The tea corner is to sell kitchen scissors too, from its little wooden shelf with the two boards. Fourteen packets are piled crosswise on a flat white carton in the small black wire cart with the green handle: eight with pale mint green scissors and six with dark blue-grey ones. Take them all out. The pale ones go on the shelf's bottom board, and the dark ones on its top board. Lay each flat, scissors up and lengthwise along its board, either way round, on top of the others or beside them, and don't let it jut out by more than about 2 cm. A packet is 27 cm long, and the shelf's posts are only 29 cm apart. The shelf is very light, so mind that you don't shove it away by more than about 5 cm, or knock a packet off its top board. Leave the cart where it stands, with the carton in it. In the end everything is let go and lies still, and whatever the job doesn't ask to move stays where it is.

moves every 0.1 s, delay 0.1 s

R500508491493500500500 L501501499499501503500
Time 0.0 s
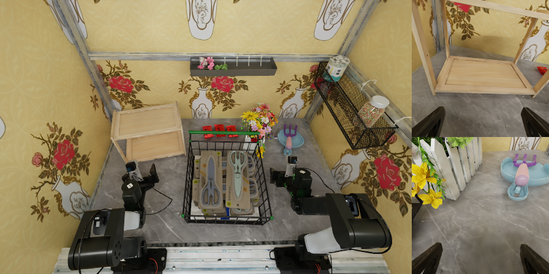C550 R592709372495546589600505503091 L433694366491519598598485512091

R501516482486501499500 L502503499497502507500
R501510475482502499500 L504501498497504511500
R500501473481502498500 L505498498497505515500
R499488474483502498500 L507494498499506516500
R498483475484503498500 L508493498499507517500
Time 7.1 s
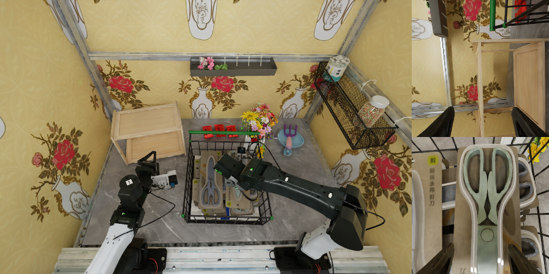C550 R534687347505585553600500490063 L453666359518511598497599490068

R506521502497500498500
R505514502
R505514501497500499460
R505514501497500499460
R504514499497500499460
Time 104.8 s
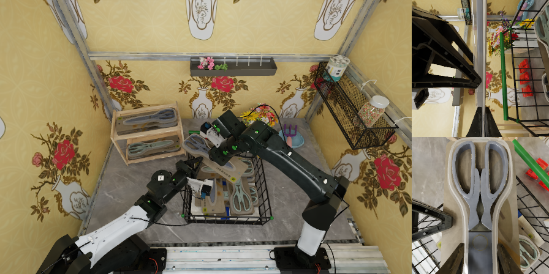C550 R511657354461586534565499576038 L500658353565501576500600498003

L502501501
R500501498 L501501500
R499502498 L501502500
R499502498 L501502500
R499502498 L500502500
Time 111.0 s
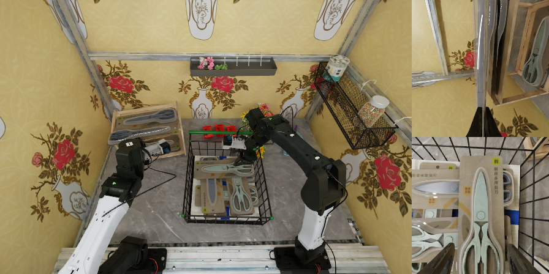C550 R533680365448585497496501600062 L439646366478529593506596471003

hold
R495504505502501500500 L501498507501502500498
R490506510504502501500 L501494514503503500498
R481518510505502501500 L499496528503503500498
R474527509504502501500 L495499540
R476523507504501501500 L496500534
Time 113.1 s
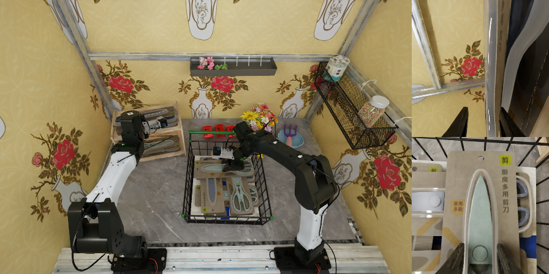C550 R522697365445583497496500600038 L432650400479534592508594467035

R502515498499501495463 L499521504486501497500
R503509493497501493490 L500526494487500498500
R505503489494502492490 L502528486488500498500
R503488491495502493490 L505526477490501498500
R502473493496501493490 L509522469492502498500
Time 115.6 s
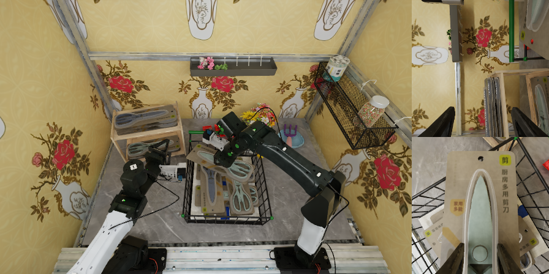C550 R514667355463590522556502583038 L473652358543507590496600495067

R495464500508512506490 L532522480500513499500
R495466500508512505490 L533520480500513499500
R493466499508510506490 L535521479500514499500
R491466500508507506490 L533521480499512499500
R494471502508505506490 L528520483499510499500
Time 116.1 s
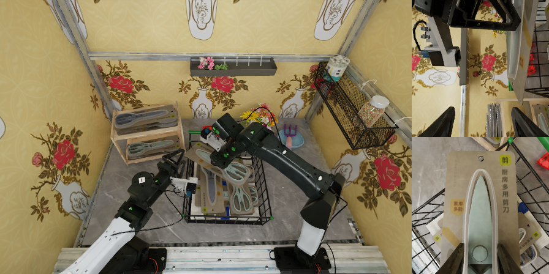C550 R511663352464589527563502578038 L487653349560499580499600502067

R496475505507504505490 L525520485498509499500
R498479506507503505490 L520520496497506500500
R498479506507503505490 L519522504495504502500
R498478506507502505490 L517522511494502503500
R498479506507502505490 L515522512493501504500
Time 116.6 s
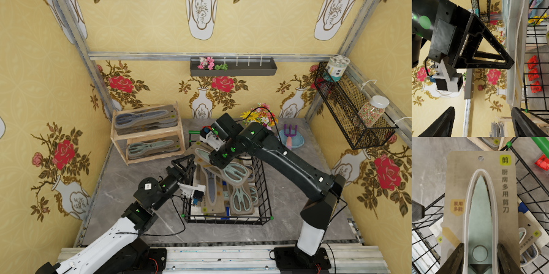C550 R511662352465589528564501577038 L494654348565496576501600504067

R497479505506502505490 L509514509495500503500
R497481504506501505490 L508506507497500501500
R497484502505500504490 L508505507497501501500
R499489500503500503490 L509510508496501502500
R500494500 L509511508495501503500
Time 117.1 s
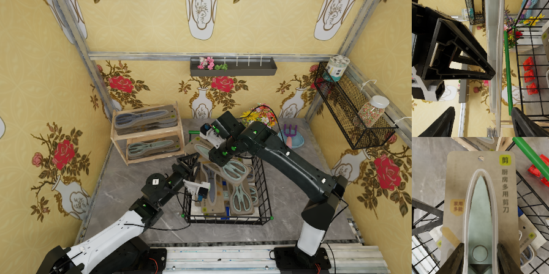C550 R511658354462586533565500576038 L497655351565498576500600503067

R500497500 L509511507495501502500
L508511506495501502500
L507512505495501502500
L507512505495501503500
L506512504495501503460
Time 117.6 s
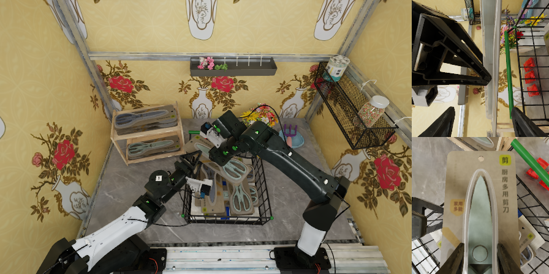C550 R511657354461586534565500576038 L499655353565498576500600503067

L505512503495501503460
L504514502495501503460
R501502500 L504513501495501502471
R501504499 L504511500496501502482
R502508498498500497490 L504509499497502502500
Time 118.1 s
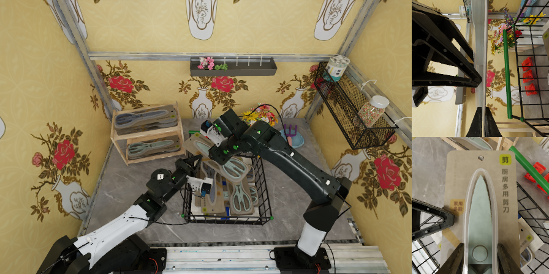C550 R510655354459584535565500576038 L499656354564500577500600500003

R502509498497500497490 L504509499498502503500
R502508498497500497490 L504509499498502503500
R501508499498500498490 L504508499498502503498
R501507499 L503508499499501503498
R500507500 L502507500499501503498
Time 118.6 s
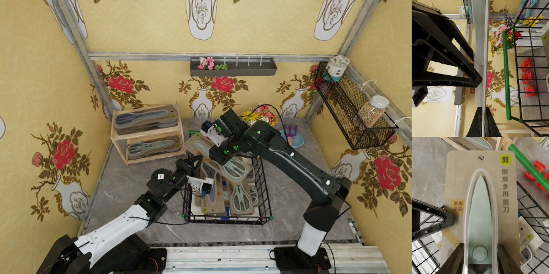C550 R511655354460585535566500575038 L499656354565500576500600499003

R500507500 L502507500499501503498
R500506500 L501507499499501503498
R499506499 L501506499499501503498
R499505499 L501506499
R499505500 L501505499
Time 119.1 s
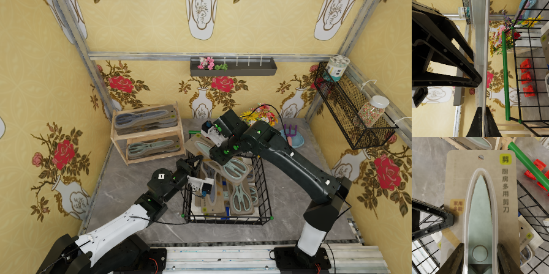C550 R511656354461585534566500575038 L500657354565501576500600498003

R498503499 L500504500
R498502499 L500503500
R498502499 L500503499
R498502499 L500503499
R498502500 L500502500
R498501500 L500502500
R499501499
hold
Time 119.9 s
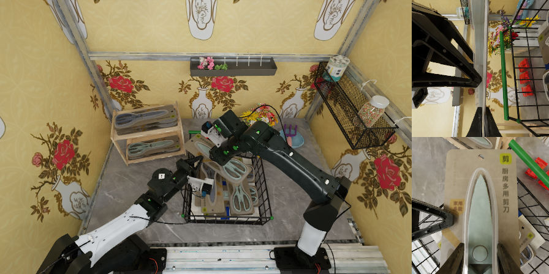C550 R511657354461585534566500575038 L500658354565502576499600498003

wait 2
R500500499500499499517
R500501498500499499517
R504496495499499498515 L501501499
R512487496 L498492502499498493498
R516469498501505503500 L490487503499494490498
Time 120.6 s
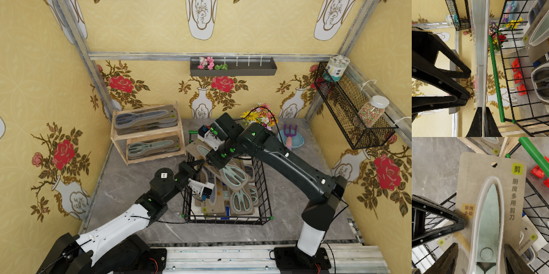C550 R510659351463588531562499578053 L501663353567510573488599498003

R515453500504506507500 L484490503497493490498
R512457502505506508500 L484490503497493490498
R513468505504511507500 L472494502496490490498
R516478506503515506500 L460500503494486490498
R515477506504515507500 L462501503494487491498
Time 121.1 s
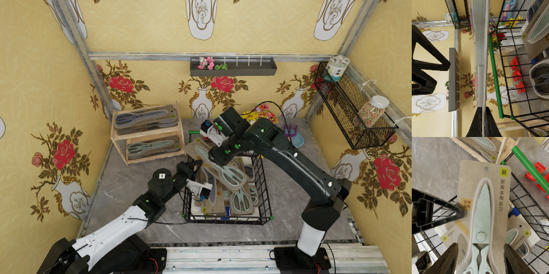C550 R512651351462586535565498576053 L496663352564511576488599496003

R517479504504518508500 L460499502494486490498
R520482501504520508500 L457500503495486490498
R521483500504522509500 L450502502494484489498
R517481503505519509500 L463500501495488489498
R517483504505520509500 L466499501496488489498
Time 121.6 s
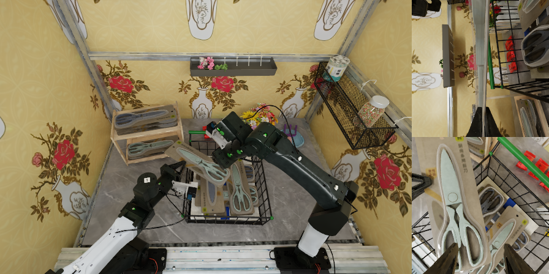C550 R516652349468586540575497566053 L479664353551513585490599491003

R518487503505521509500 L463501501497488489498
R518489502505520509500 L460501502497487489498
R519491501505521509509 L456499502498485489498
R519491502505522510509 L457498502499486489498
R518492502505522509505 L459499501499486489498
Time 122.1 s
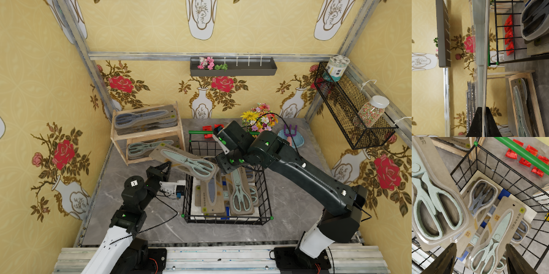C550 R521658347476586546585496552062 L463666353537514592494599487003

R518494502505522509500 L458500502500485490498
R518497502505521509500 L458500502500484490498
R519498502505521509500 L457500503501484490498
R519499502505520509500 L456501504502482491498
R517500502505520509500 L455502504502480492498
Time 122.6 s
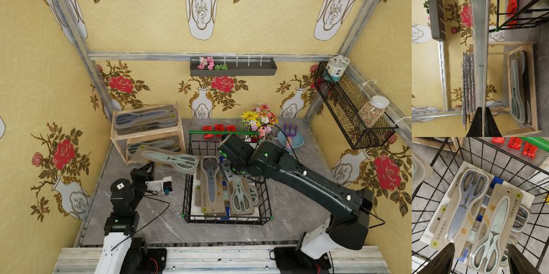C550 R526664344483586548592496539062 L448668354521515597498599485003

R515498502505518508500 L461499504504482492498
R515500502504518508500 L460502507504479493498
R516503502504518508500 L458505509505477494498
R517505501504517507500 L463509511505477495498
R516504502504516507500 L467510512505477495498
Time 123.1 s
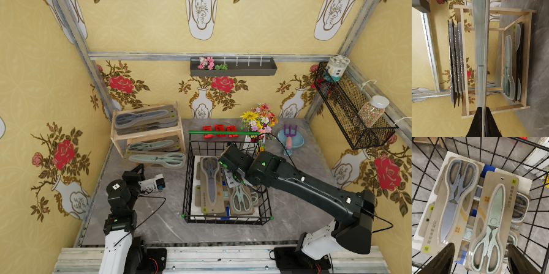C550 R531674341492587548596495526062 L435679356500523597501597477003

R513503503505516507500 L477508513506479496498
R513503504505516507500 L484506513507481496498
R512502504505514507500 L489504512508484496498
R512500504505513507500 L490503511508484495498
R509493506505511507500 L489491508511486494498
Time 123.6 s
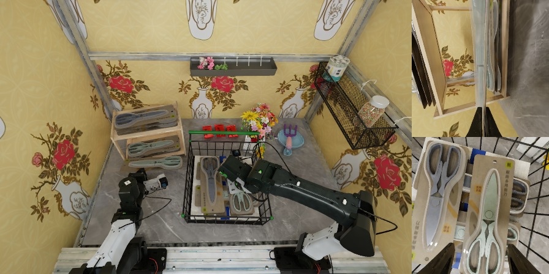C550 R534681339497588548598494518062 L434692360489533594499594467003

R508492506506511507500 L490488508512487494498
R508492506506511507500 L490488508511488493498
R508493506505510506500 L492490507510489493498
R508492506505510506500 L493492506510490493498
R508491506505509506500 L493489506511490493498
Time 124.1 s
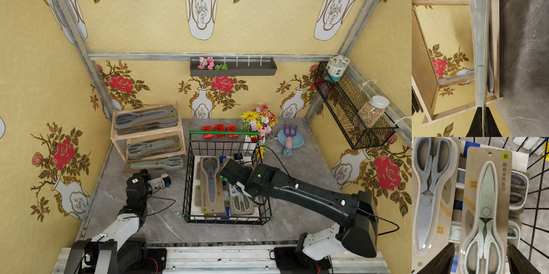C550 R535684338498588548599495513062 L435697362484535592498593464003

R508492506505509506500 L493489506510490493498
R508491506505509505500 L493489505510490493498
R507489506505509506500 L493488505510490493498
R507489506505508506500 L493488505510490492498
R507489506505508505500 L493487506511490492498
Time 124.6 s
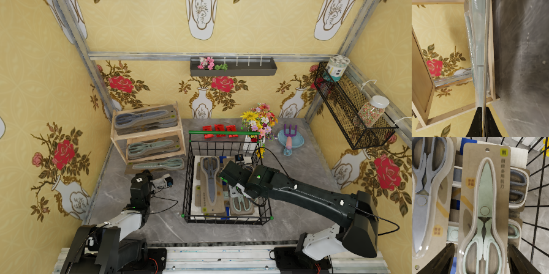C550 R536686338499588548599494512062 L436700363482538591497592461003

R506487507505507505500 L493486506511490492498
R505486507505507506500 L493483506512491492498
R505486507505507506500 L492480505512491492498
R506486507505507505500 L492479505513491492498
R506488507505506504500 L492479504512492492498
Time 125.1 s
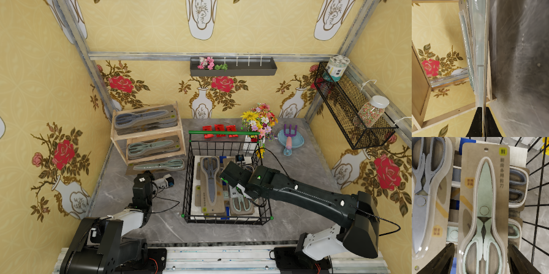C550 R536685338498587549599497510062 L436702364480538590498592461003

R504492505503505503500 L492480504512492492498
R502496504502503501500 L492480504512492492498
R502499503 L493482504511493492498
R501499502 L495485503509495494498
L497490502507497495498
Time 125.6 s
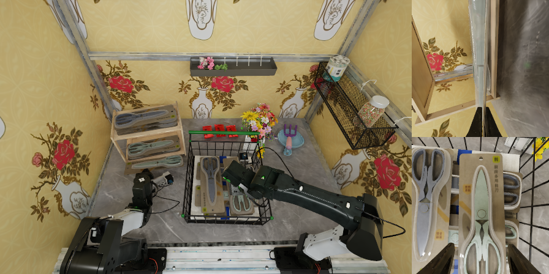C550 R538683339499585552600498505062 L435697365477532592504595469003

L499494501504498497498
hold
L500502499
L500503499
L501503499
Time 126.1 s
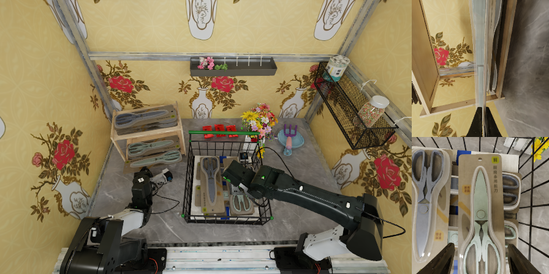C550 R538683339499585552600498505062 L434696365476529593507596472003

L501503499
L500502499
L500502499
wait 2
R494503506501498502500 L500499507500502501498
R488505512502496504500 L500496514502503501498
R489517521502496504500 L498497525501502501498
R491530525501496503500 L496492534502502500498
R494531517499496501500 L497485531505502500498
